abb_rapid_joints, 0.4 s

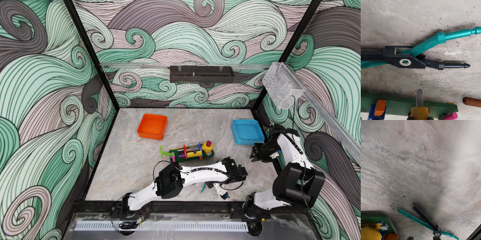R joints -20 86 69 -79 -15 62, 226 -343 137, 1 28 -96, -99 -11 -4, 18. L joints -77 137 125 -91 -22 64, 148 -89 89, 34 26 -90, -59 81 1, 13. Camera -135 54 887, 65 0 -76, 1 -100 1
T_ROB_R: MoveAbsJ [-20.4,85.5,68.7,-79.3,-15.3,61.9], vmax, fine, tool0;
T_ROB_R: g_MoveTo 17.8;
T_ROB_L: MoveAbsJ [-77.2,136.5,125.0,-90.5,-22.0,63.9], vmax, fine, tool0;
T_ROB_L: g_MoveTo 12.9;

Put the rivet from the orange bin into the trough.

T_ROB_R: g_MoveTo 16.9;
T_ROB_L: MoveAbsJ [-78.4,139.8,128.0,-90.9,-26.6,62.6], vmax, fine, tool0;
T_ROB_L: g_MoveTo 0.0;
